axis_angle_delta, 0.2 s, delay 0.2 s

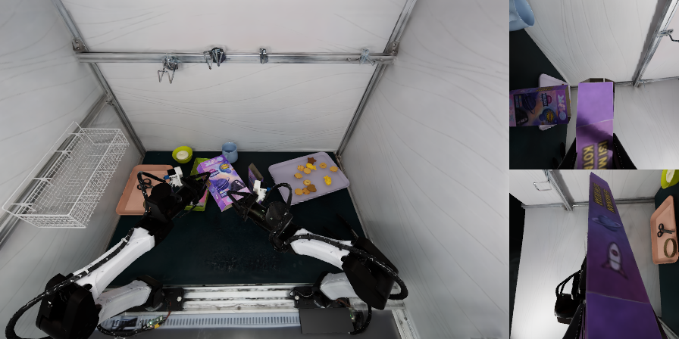R 269 25 302, 54 83 13, 4 13 -99, 16. L 344 115 306, 81 -59 -7, -3 -16 99, 27. Camera -125 -41 927, 63 -2 -78, -2 -100 1

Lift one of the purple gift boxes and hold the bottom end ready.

right position: -3.6 -3.7 -0.9; rotation: -0.17 0.04 0.99 3.3; gripper: 1.7
left position: 0.0 0.0 0.0; rotation: 0.40 0.92 -0.01 0.1; gripper: 2.2
